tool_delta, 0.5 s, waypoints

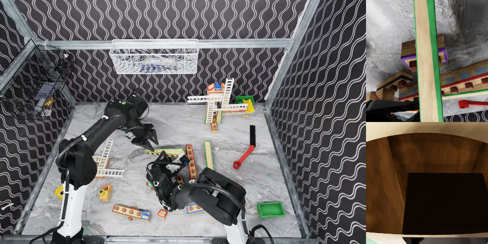R -88 807 445, -4 22 97, 49 85 -17, 32. L -138 779 479, 49 86 -17, 41 -6 91, 35. Camera 914, -1 79 62, 100 1 0

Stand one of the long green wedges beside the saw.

R499498497501500500468 L506499494501500499499
